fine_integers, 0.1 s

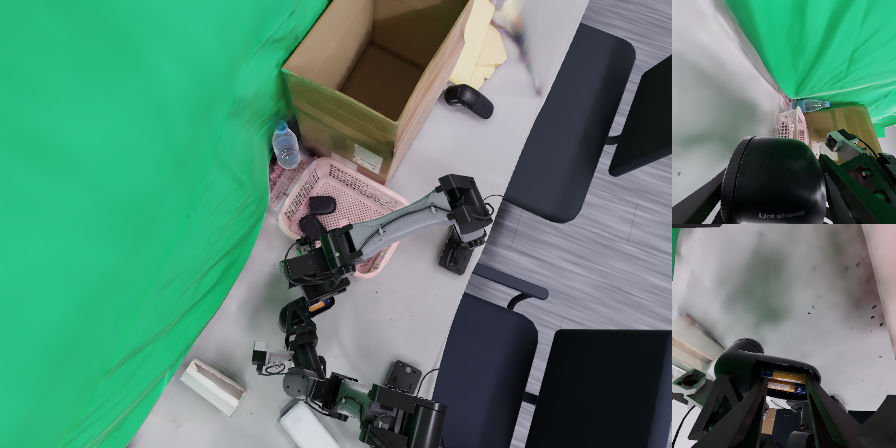R 269 87 125, 5 32 -95, -61 -74 -28, 44. L 305 152 99, 70 -67 -24, 1 -32 95, 76. Camera 171 189 1200, 12 -25 -96, -90 -44 0
26861,8653,12529,-26597,9225,791,4358,30547,15242,9940,17934,5387,7250,7564

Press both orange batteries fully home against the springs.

26819,9167,11279,-26528,9127,858,4419,30568,15034,10310,17762,5215,7191,3493
